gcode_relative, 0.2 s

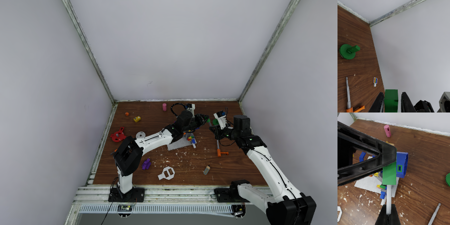R 304 -189 240, 64 50 -57, 49 -85 -20, 5. L 356 -157 273, 50 -84 -19, -26 -35 90, 25. Camera -130 49 910, 64 2 -77, 0 -100 -2

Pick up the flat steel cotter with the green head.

T1 G91 G1 X0.1 Y0.1 Z1.2 A-0.4 B-0.5 C0.4 S0.0
T2 G91 G1 X-1.2 Y2.1 Z-1.0 A0.3 B-0.1 C0.0 S23.6
